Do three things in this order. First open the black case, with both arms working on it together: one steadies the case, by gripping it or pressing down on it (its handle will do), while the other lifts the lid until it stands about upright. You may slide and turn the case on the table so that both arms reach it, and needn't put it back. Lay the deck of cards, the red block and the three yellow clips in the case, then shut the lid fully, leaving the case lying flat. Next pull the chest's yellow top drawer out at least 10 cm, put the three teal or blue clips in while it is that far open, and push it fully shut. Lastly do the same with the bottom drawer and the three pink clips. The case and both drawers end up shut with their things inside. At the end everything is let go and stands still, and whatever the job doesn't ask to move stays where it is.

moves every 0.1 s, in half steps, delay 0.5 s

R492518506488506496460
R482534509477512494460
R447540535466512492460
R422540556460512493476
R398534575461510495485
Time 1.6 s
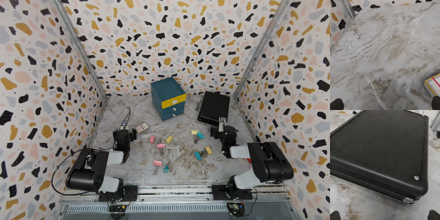C550 R592700374508549587599486499089 L430697370471545584596518523090

R391534575459510496500
R389532576460510498500
R389526578464508500500
R404522583476508504500
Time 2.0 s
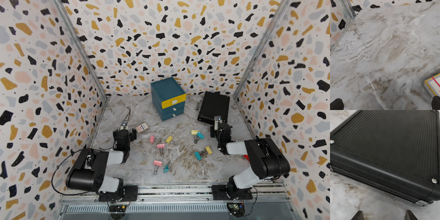C550 R585702379509556582599483500036 L430697370471545584596518523090

R421524584486506507500
R474532558496506508500
R515536538502506506500
R542530508501502504500
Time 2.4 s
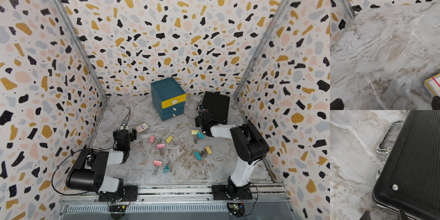C550 R562702396507567574599484505027 L430697370471545584596518523090

R553520501
R547512488499492503500
R534496482502484503500
R543482474504476502500
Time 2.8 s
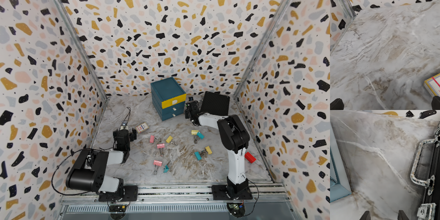C550 R548704410504569572599489505027 L430697370471545584596518523090

R559472470508474502500
R583486462503482493500
R597502455498490487500
R575502472498498487500
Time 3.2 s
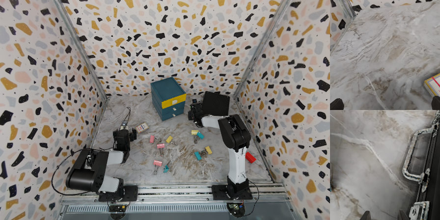C550 R554709409502570571599491506027 L430697370471545584596518523090

R549496487501500490500
R527492497500502493500
R521492498
R522492497
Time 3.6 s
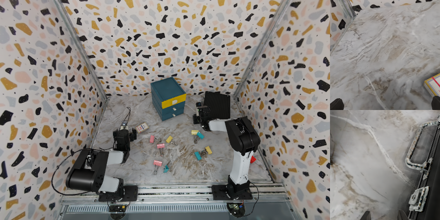C550 R559709403491571570598494518027 L430697370471545584596518523090

R521492498
R521492498
R519492499
R517494501
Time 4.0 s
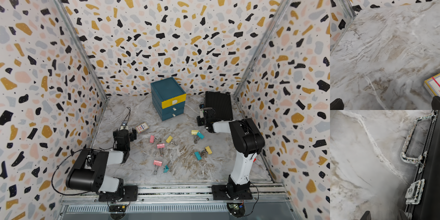C550 R566711400492572569597491521026 L430697370471545584596518523090

R511496502
R507496503
R504498502
R504498502
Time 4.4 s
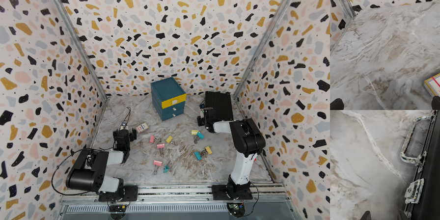C550 R567710399492572569597490522026 L430697370471545584596518523090

R502498503
R502498503
hold
hold
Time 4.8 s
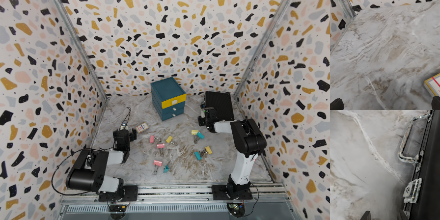C550 R568710399493572569597490521026 L430697370471545584596518523090

hold
hold
hold
R496494483491502497500
R495492467482506491500
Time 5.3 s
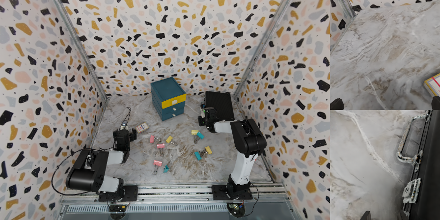C550 R569710399494572569597489520026 L430697370471545584596518523090

R493468461473514482500
R489450462470520477500
R491444472466526474500
R498448475466530474500
R500462474463530474500
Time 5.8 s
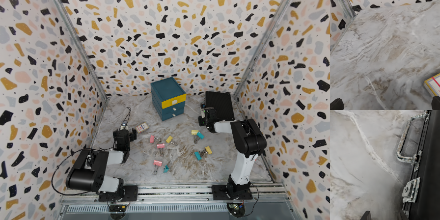C550 R569709399496573568597488519026 L430697370471545584596518523090

R501480468459530474500
R496498469456528477500
R493506468457528478500
R479502490469522489500
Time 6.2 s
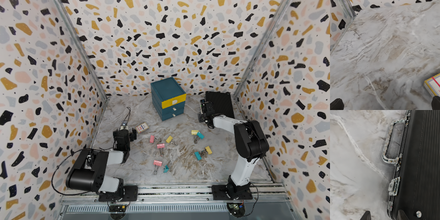C550 R570697399513576563597477508026 L430697370471545584596518523090

R463494513484518501500
R463508505488510503500
R469526489485504503500
R475542473481498501500
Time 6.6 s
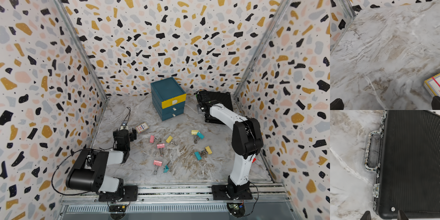C550 R571684402531578555594467494026 L430697370471545584596518523090

R476544478481496501500
R472542483484496501500
R472542483485496503500
R474536486488496503500
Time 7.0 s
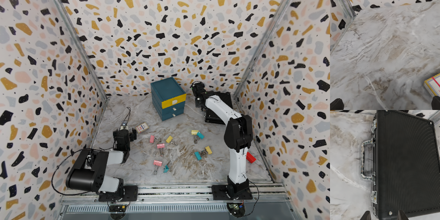C550 R570677407537577551593466484026 L430697370471545584596518523090

R480520492491496504500
R489508498496496505500
R496502501
hold
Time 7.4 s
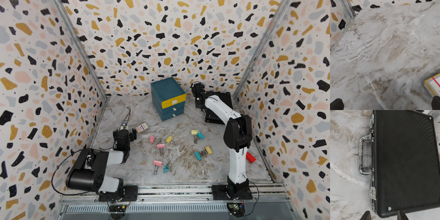C550 R569679405539579548592464484026 L430697370471545584596518523090

hold
hold
hold
hold
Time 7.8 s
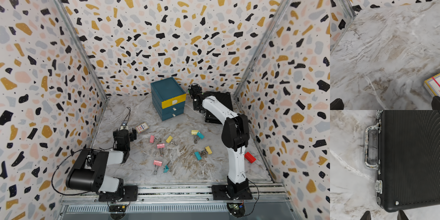C550 R567682403538581544592463487026 L430697370471545584596518523090

hold
hold
hold
R500494500
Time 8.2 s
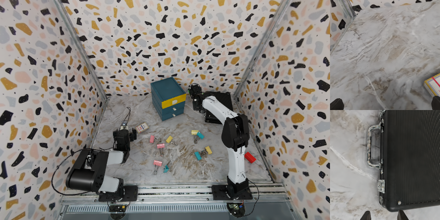C550 R566683403537582544593465488026 L430697370471545584596518523090

R500494500
R500494500
R500508522503502501500
R500522543507502503500
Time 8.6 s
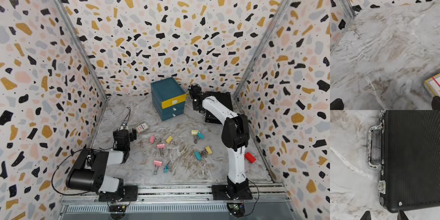C550 R566683404537582545593465488026 L430697370471545584596518523090

R504560579507502503500
R512600605
R521626611497504499500
R524630604
R522604584
R521580568
R519560550
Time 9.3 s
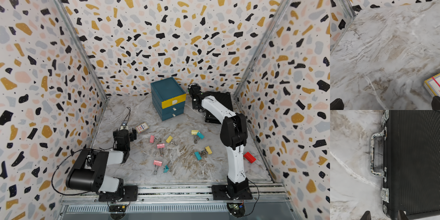C550 R566686410536580547593466487026 L430697370471545584596518523090

R516552542
R515550526500500500500
R512552514
R507542507
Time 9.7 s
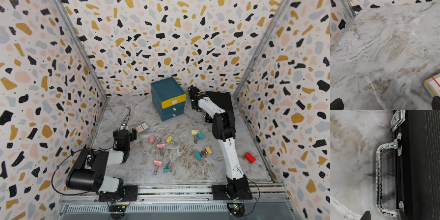C550 R569705423538581544593465486026 L430697370471545584596518523090

R506532506
R506532501
R506534498
R506532498494502499500
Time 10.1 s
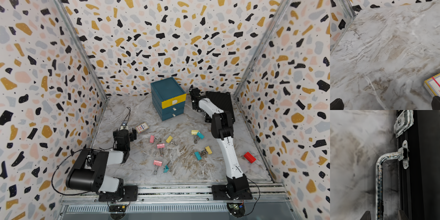C550 R572712429538581545593465486026 L430697370471545584596518523090

R508532497494502499500
R508530497494502499500
R506520498
R503506501
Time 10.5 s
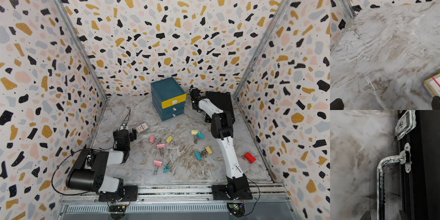C550 R572712430537580546593465485026 L430697370471545584596518523090

R499496503
R498492504
R497494502
R498496501
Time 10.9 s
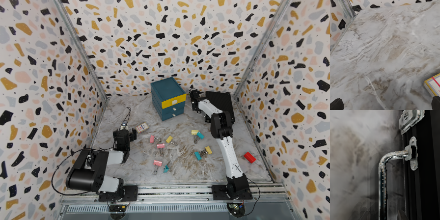C550 R573716429538581544592464486026 L430697370471545584596518523090

hold
hold
R499500498498500501474 L527516490486510500467
R499500498498500501474 L553534482468522499467
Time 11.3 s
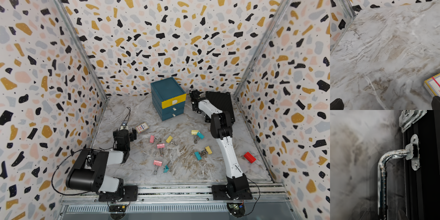C550 R573717429538581544592464486026 L430697370471545584596518523090

R496494508504500502490 L602520483461540499482
R496484515508500502492 L636496491462552497500
R484462520515492504492 L662470498467562493500
R476440525522484507492 L669464498466564492500
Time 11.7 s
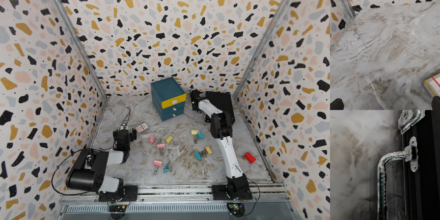C550 R573716430538581544592465486019 L431697370471546584596519523082

R466434513524474508492 L670464495466564492500
R454428499527466508492 L670464493465566494500
R447428478523458509492 L671470490463568495500
R441430465519452507492 L669474487462568497500
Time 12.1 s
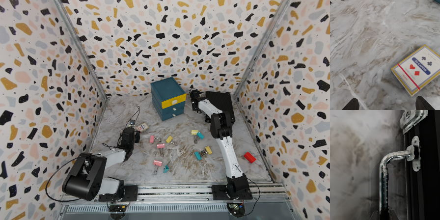C550 R573717429537582544593465486009 L444699369485556581598520505057

R430432453518446505492 L660468492467564498500
R421434442518442505492 L654462497473560499500
R417438433517438503492 L619466503483546499500
R415442429517438503492 L589472508491534501500
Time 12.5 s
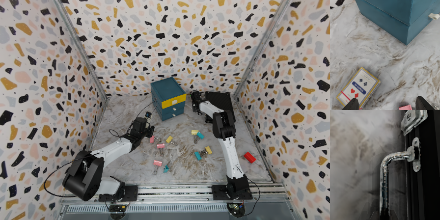C550 R573717428534581548594466490010 L473688372515564575595513470057

R420448426516438502492 L544488505497518502500
R422456422513436501492 L521496506499510503500
R436474418506444498492 L507502500499506503500
R449492412501450494492 L507502500
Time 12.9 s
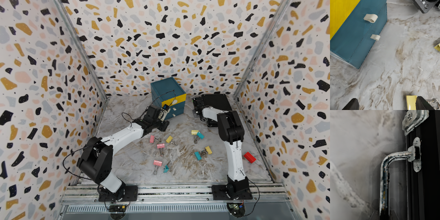C550 R569716415522582553594468510010 L504679375541572556579504438057

R457490439502462496492 L508500502
R466488463501470497492 L508500502
R470488479499478498492 L508500502
R472488483500480500492 L508500502
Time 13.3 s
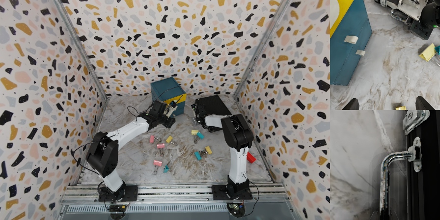C550 R564716400510582556589467532010 L511676377546572552573503432057

R472488483500480500492 L508498502
R472488483500480500492 L506498501
R474488486500482500492 L504498499
R476488489500486500492
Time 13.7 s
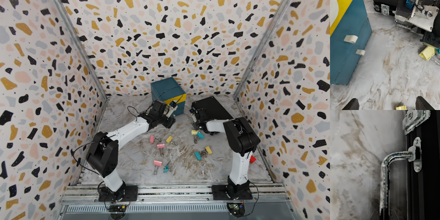C550 R562716394506582557585466541010 L511676377546573552573503431057

R483488497501492502492
R489488502
R494490506
R497490509505502504492
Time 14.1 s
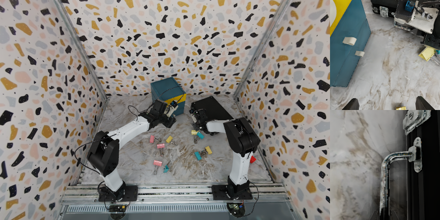C550 R561716392504582557583465544010 L512676377546573551572503430057

R497490509505502504492
R497490509505502504492
R498490508505502504492
R497490509505502504492
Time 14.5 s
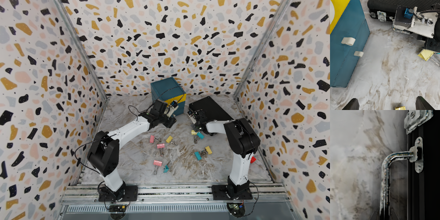C550 R559716390502583555580465549010 L512676377546573551571503430057

R498490508505502504492
R498490508505502504492
R497490507505502504492
R497490507505502504492
R498490508
R498490508
R498492508
R499492506504502502518 L500500500500500500460
R501494504501502502518 L500500500500500500460
R504482485497502499515 L500500500500500500472
R526494456485508488500 L500500500500500500492
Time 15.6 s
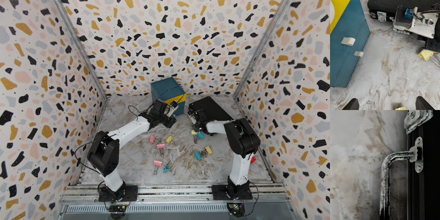C550 R559716390502583555580465549010 L513676377546573551571503430057

R544478425482512488500 L501498502502500499500
R552462401482516491500 L502496503
R570440403493524507500 L524500511504502495500
R581426420505534523500 L544504519507506493500
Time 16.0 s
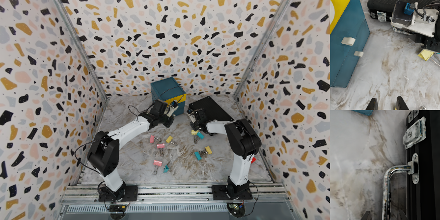C550 R555712392496580560580467550026 L513676377546573551571503430016

R608446428517544539500 L584522526509512492500
R630472435524552551500 L614536530509516489500
R644534431519554550500 L635548533509520489500
R640574429512554547500 L642556533507522488500
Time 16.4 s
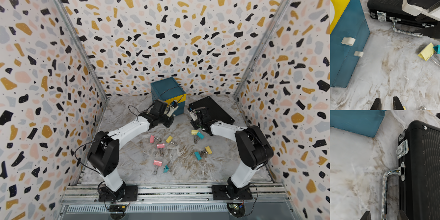C550 R553696386490575565581468549026 L513676377546573551571503430011

R615608431494546535500 L640558537506520491500
R594622435482540524500 L636558539506518491500
R566600454476530511500 L622562539506514494500
R549586465474524500500 L607570542504510495500
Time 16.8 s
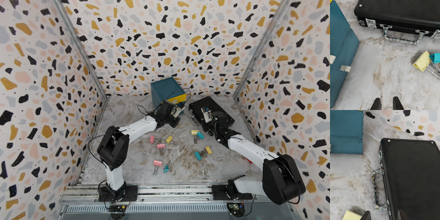C550 R562679376483560578592480535026 L523681380550572549568503426011

R538564477476518497500 L576558536505506497500
R536558481477518494500 L552546528
R537558480477516494500 L524522515
R537558480477516494500 L512504511
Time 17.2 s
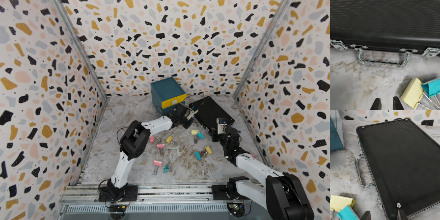C550 R579690363487551585599501514026 L549695385557570543558502419011

R537558480476516492500 L503496505
R537560480476516492500 L501500504
R533560481476516492500
R525550483481512493500
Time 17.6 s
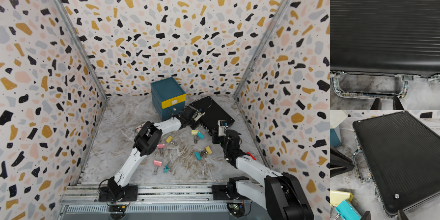C550 R580692362487552585599503513026 L562705390559569541555502417011

R516530487488508496500
R511510495495506496500
R504500499
hold
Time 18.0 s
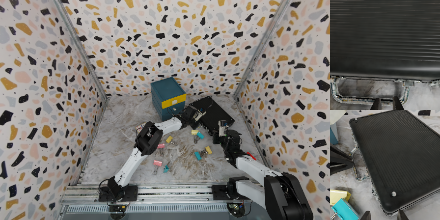C550 R581694361489554583599503510026 L563705391560568542555503417011

R498494504 L498504501
R496494505 L498506501
R495494503 L498506501
R495494503 L497506499
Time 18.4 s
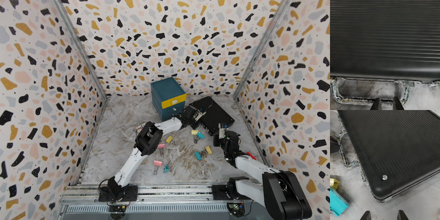C550 R584700359495561579600501506026 L563705391560568542555503417011

R498494504
R498494504
R498494504
R498494504
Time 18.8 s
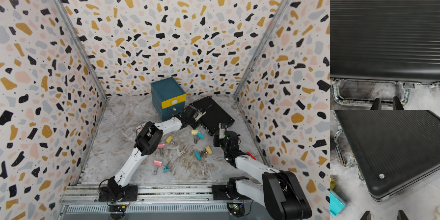C550 R585700359496561579600500504026 L563704391560567542555503417011

R498494504
R498494504
R498494504
R498494504
R499496503
R499496503
R499496503
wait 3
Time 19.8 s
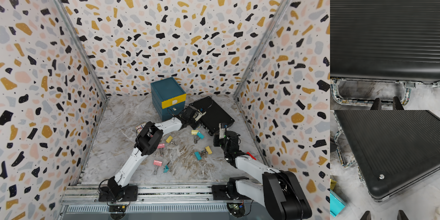C550 R585700359496561579600501504026 L563705391560568542555503417011

hold
hold
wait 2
R499500498500498500540 L509512506
R499500498500498500540 L518528512499502498500
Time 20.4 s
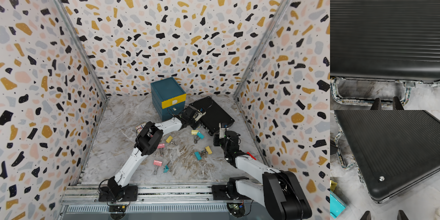C550 R585699359496560580600501504026 L563705391560568542555503417011

R499490506506500501540 L522538519
R498480511511500502525 L523544521501502497500
R497484531516500502515 L516538513
R494490549518502502500 L514524510502504496500
R491516559514502503500 L509520506502502496500
R489530563511502502500 L507526503500502500500
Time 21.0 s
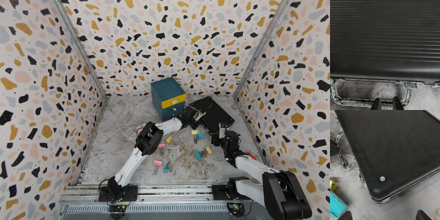C550 R584699359496560580600501505070 L563707392560568542555503417011

R496532555507500503500 L499546496496502505500
R502534547504500502500 L490570492492502513500
R512526533501500502500 L481574489490502514500
R515524523498498501500 L471584481488502515500
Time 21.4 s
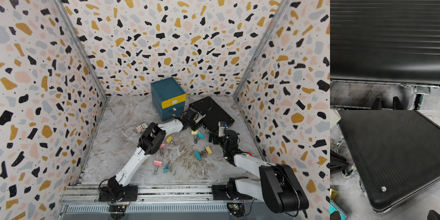C550 R584700364495557582600501505089 L564715393559570541555503417011

R515512519 L470586477487502516500
R513506516 L470588472483502518500
R514500514502496499500 L466588470480500520500
R517498515 L465588468478500522500
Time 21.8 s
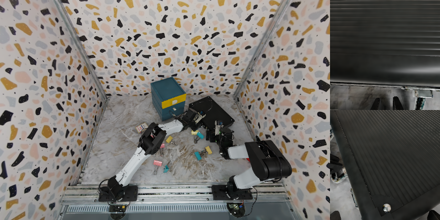C550 R584709370496560580600501504089 L565715394560568542555504416011

R513496513 L465590468478500522500
R512496511 L465588468477500523500
R509496511 L465590468477500523500
R509496511 L465590468477500523500
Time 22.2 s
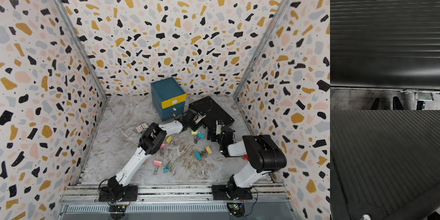C550 R587712372496561579600502503089 L566715394561566544554506416011

R509496511 L465590468477500523500
R511496509 L465588468477500523500
R509496511 L465588468477500523500
R511496509 L466586470478500522500
